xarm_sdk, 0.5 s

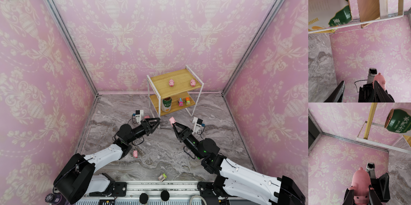R 243 -55 311, 76 64 15, 26 -8 -96, 21. L 287 28 267, 48 -87 10, -18 2 98, 47. Camera -101 42 906, 63 1 -77, 0 -100 -1
right.set_servo_cartesian([243.0, -55.0, 311.2, -81.2, -13.0, -51.8])
right.set_gripper_position(193)
left.set_servo_cartesian([286.6, 28.2, 267.1, 84.0, -8.8, 29.6])
left.set_gripper_position(422)

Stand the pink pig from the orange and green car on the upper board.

right.set_servo_cartesian([326.7, -55.6, 354.3, -104.1, -40.0, -54.4])
right.set_gripper_position(0)
left.set_servo_cartesian([318.5, 61.3, 160.4, 121.1, -6.2, 29.0])
left.set_gripper_position(431)
